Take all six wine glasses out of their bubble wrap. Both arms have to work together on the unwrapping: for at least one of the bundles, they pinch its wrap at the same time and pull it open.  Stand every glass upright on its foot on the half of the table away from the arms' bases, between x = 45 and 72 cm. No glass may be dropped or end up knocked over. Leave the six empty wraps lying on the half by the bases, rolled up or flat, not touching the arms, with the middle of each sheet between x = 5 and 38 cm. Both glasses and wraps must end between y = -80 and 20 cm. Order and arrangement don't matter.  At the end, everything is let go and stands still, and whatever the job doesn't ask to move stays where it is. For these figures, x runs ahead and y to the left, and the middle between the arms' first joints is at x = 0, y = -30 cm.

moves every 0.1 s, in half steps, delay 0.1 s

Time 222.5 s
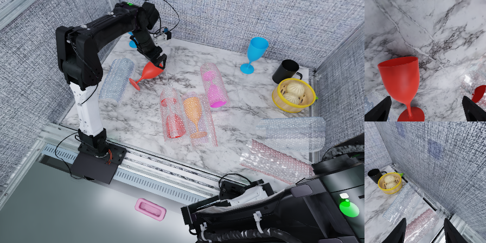C563 R598579276578548540546500411050 L471646400520597512568495427092

R508466512506494486500 L451506518496488514500
R508466512508494485500 L455504517496490514500
R508466512508494485500 L460500513495492512500
R508466512506494486500 L464498512497492511500
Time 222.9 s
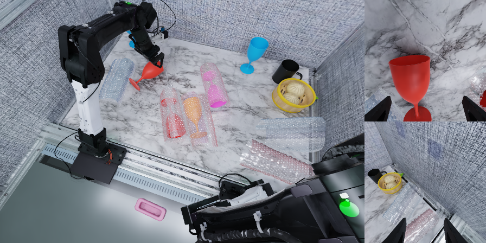C563 R598579276578548540546501411050 L467648404517598512571496430092

R507466515506492486500 L465498509497492511500
R507466515506492486500 L465498507497492511500
R507466515506492486500 L465500509497492511500
R507466515506494486500 L468498506497494509500
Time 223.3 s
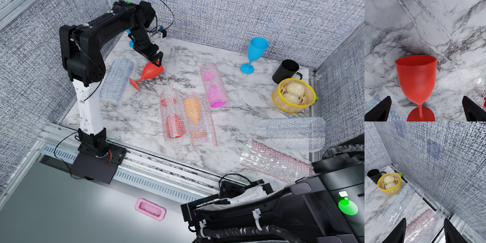C563 R599579276578548540545500411050 L466649406515598512573497432092

R507466515506494486500 L473496502497494509500
R506466513508494485500 L476494497497496509500
R509466510508496485500 L478492497497496509500
R511466507508500485500 L478494497496496508500
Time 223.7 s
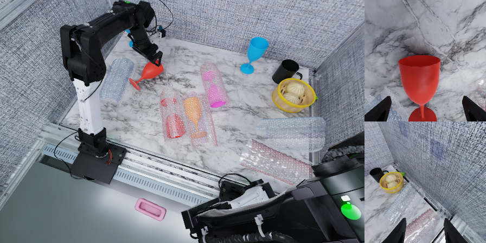C563 R598579277577549542548500412050 L465649406515598512574497433092

R511466507508498485500 L478492497496496508500
R509466510508498485500 L480494496496496508500
R509466508508498487500 L478494497496498508500
R509466510508498487500 L478494497497498509500
R509466510508498485500 L478494497497498509500
R509466510508498485500 L478494497497498509500
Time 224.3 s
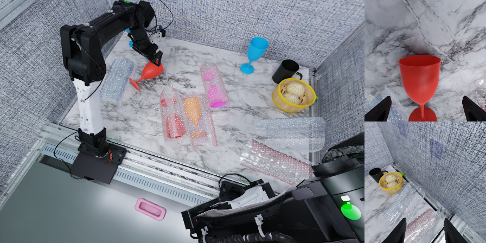C563 R598579277577549541547500412050 L465649407515598512574497433092

R509466510508498485500 L478494497496498508500
R509466508508498485500 L479494494496498508500
R511466507508498487500 L479496494496498508500
R511466507510498486500 L478496497497498509500
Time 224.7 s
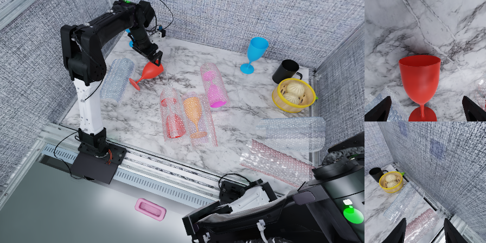C563 R598579277577549542548500412050 L465649407515598512574497433092

R509464510510498486500 L478494497499498509500
R508464512508496485500 L478496497499498509500
R507466515508492485500 L477494495496498508500
R505466515508492485500 L477494495496498508500
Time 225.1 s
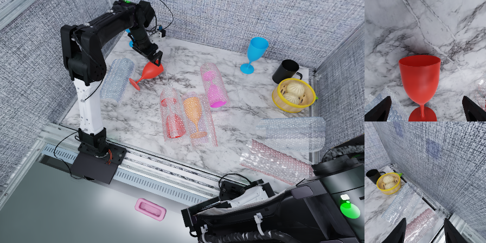C563 R599579276578549539544500410050 L465649407515598512574497433092

R507466515508492485500 L479494494496498508500
R507466515508492485500 L478494497498498507500
R507466515508492485500 L478494497499498509500
R507466515506492486500 L478494497499498509500
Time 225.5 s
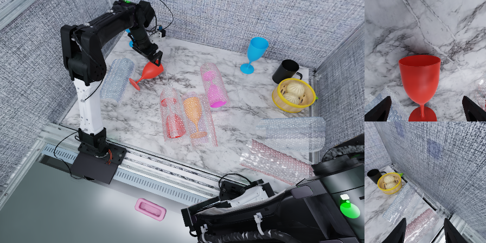C563 R598579276578549540545501411050 L465649407514598512574497433092

R507466515506492486500 L478494497499498509500
R505466515506492486500 L478494497498498507500
R507466515506492486500 L480494496498498507500
R507466515506494486500 L482494495498498507500
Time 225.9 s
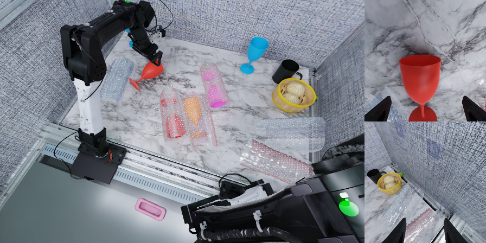C563 R599579276578548540545501411050 L464649407514598512574498433092

R506466513506494486500 L482494495498498507500
R508466512508494485500 L484494495497498505500
R509466510508498485500 L484494495497498505500
R509466510508498485500 L484494495497498505500
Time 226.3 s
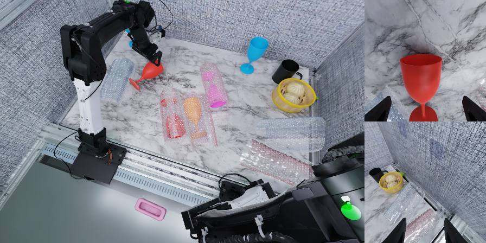C563 R598579277577549542547500412050 L464649407514598512574498433092

R509466510508498485500 L484494495497498505500
R509466510508498485500 L484494495497498505500
R511466507508498487500 L484494495497498505500
R511466507508500487500 L486494496
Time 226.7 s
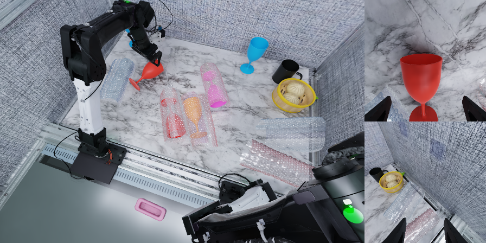C563 R598579277577549542548500412050 L463649406513598512574498433092

R511464507510498486500 L491494499
R509464510508498485500 L496494501
R509464510508496485500 L500494500
R509466514508494485500 L501496502
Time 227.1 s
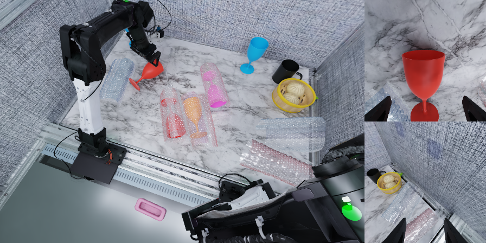C563 R598579276578549539545500411050 L462649406511599511575499434092

R507466515508494485500 L496520501499500503500
R507466515508494485500 L492542502497498505500
R509466514508494485500 L495564504
R508464512508496485500 L498582507
R509464510510498484500 L507586515500500500500
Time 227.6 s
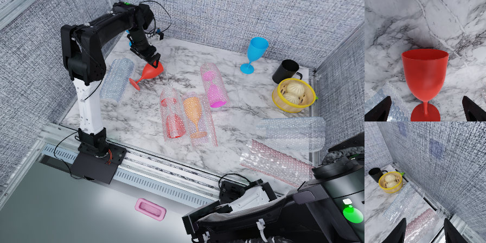C563 R598579277577549541547500412050 L461653406509599510575499434092

R509464510510498486500 L514582523503500497500
R509464510510498486500 L518568524506500494500
R509464510510498484500 L518558524506500494500
R509464510508496485500 L514544517504500494500
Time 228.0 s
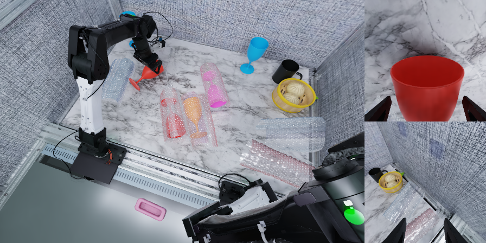C563 R598579277577549541547500412050 L462664407509599509575500434092

R509464510508496485500 L512534511
R509464510508496485500 L508524504501500497488
R509464510508496485500 L506520498499500498488
R508464512508494485500 L505520496499500498492
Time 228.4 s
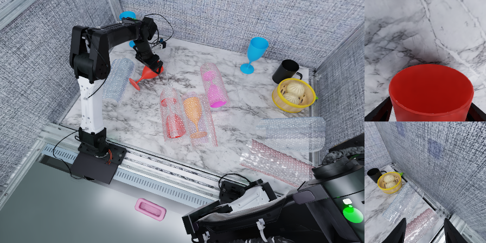C563 R598579276578549540546500411050 L463666409510599512575500434084

R507464515508492485500 L505520496
R507466515508492485500 L503518497
R506466517508492485500 L503516497
R506466517508492485500 L503516497500500500487
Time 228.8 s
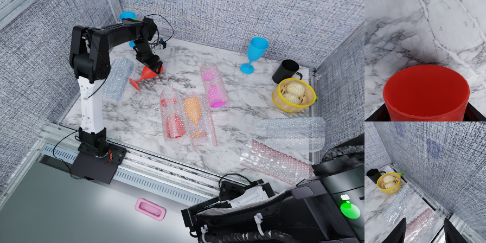C563 R599579276578549539545500411050 L463667409511599512575500434080

R507466515508492485500 L503516497500500500487
R506466513508494485500 L503516497500500500488
R508466512508494485500 L503516497500500500488
R508466512508494485500 L503516497500500500488
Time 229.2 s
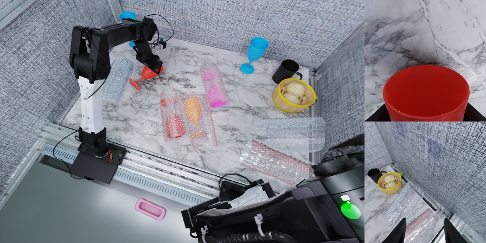C563 R598579276578549540546500411050 L463667409511599512575499434079

R508466512508494485500 L503516497
R506466513508494485500 L503514497
R507466515508492485500 L503492497
R507466515508492485500 L503470497
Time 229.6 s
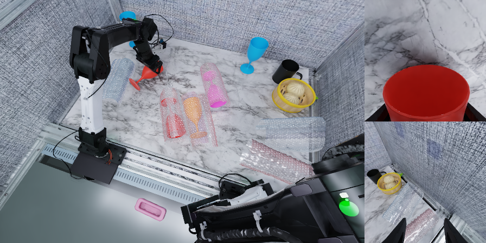C563 R599579276578548540545501411050 L463667409511599512575499434079

R507466515506492486500 L503448497
R507466515506492486500 L504426501
R507466515506492486500 L510412539514496491490
R507466515506492486500 L513408574526492483490
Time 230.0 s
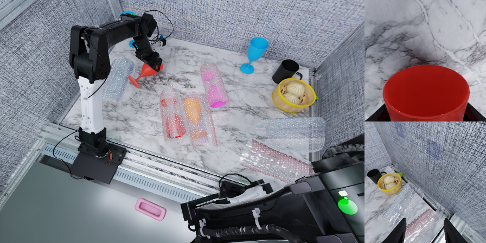C563 R599579276578548540545501411050 L463661410511599512575500434079

R507466515506492486500 L510414591534488476490
R507466515506492486500 L506424597538486475490
R506466513506494486500 L507440588541486472490
R506466513506494486500 L514436584547488468490
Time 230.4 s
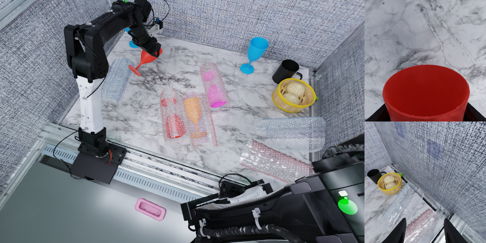C563 R599579276578548540545501411050 L463650423517594529579504439079

R506468513506494486500 L519428578552490466490
R507468510506494486500 L518410574558490465490
R509468508506498487500 L517386579566490462490
R508470506506498487500 L516374583569490461490
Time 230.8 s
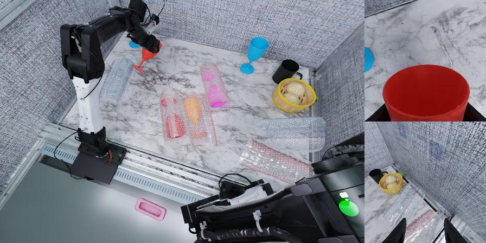C563 R598579277577548542547500412050 L462649431523587544584505446079

R507470508506498487500 L517372585572492462490
R507470508506498487500 L515374586572492462490
R507470508506496487500 L514378584571492465490
R509470508506498487500 L514376584572492464490
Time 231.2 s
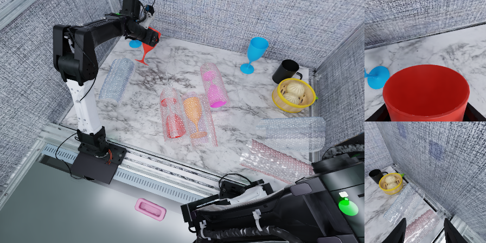C563 R598579277577548541547501412050 L462642441529570565588507453079

R509470508506498487500 L511376579574490463490
R509470508506498487500 L507380575574490463490
R508470506506498487500 L505394568575490465490
R508470506506498487500 L499406563573490466490
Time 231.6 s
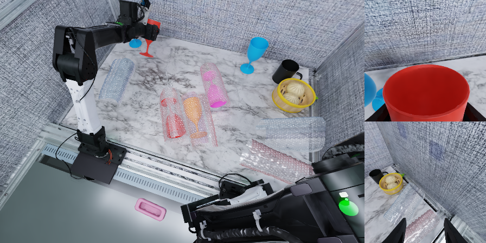C563 R598579277577548542547501412050 L463635450533547582591506460079

R509470508506498487500 L497432556572490469490
R507470508506496487500 L494452548568488470490
R507470508505496488500 L492460540568486470490
R507470508505496488500 L491454532568486470490
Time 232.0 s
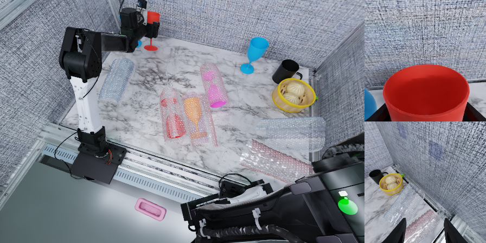C563 R598579277578548541546501411050 L462634458533521592594504466079

R507470508504496486500 L490442520561490474490
R507472508505496488500 L492438509550494480490
R507474508505496488500 L496436499541496485490
R507474508505496488500 L497446497536496486490
